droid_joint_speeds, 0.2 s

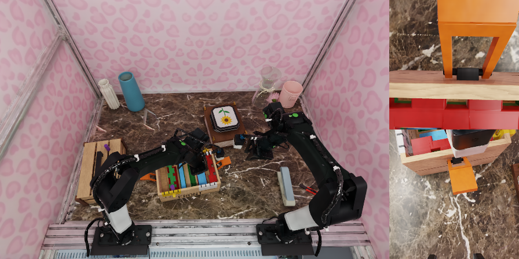R joints 11 84 76 -76 -27 -77, 246 -174 188, -1 47 -88, 100 0 -1, 29. L joints -46 102 69 -36 14 31, 247 -10 77, 7 -41 -91, -98 -18 0, 19. Camera -136 20 940, 55 1 -83, -1 -100 -2

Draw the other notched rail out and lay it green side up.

[0.00, 0.00, 0.00, 0.00, 0.00, 0.00, 0.68, 0.00, 0.01, 0.00, 0.00, 0.00, 0.00, 1.00]
